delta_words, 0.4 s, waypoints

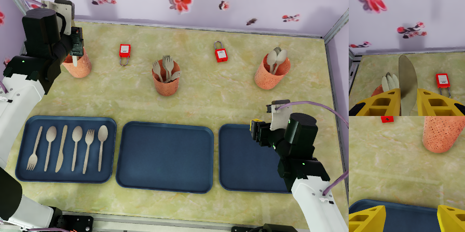R 285 763 261, -7 68 73, 100 0 9, 52. L -278 625 480, 0 53 85, 99 10 -6, 16. Camera 879, 1 94 34, 100 -1 0

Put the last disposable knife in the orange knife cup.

R right 0 open 1 L left 34 up 52 away 53 tipaway 21 ccw 1 tipright 1 close 16
